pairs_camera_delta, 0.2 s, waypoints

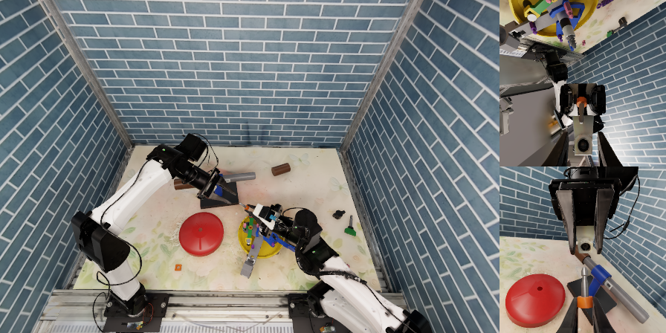R 1 136 708, -86 -38 35, 47 -85 25, 13. L -62 94 694, 83 53 20, 48 -84 25, 26. Camera 899, 2 -62 -78

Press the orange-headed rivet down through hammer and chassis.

R: position x=+0 y=+0 z=+0 grip=-13 | L: position x=+1 y=+2 z=+0 rotation rx=-1.1 ry=+0.0 rz=+0.1 grip=+1
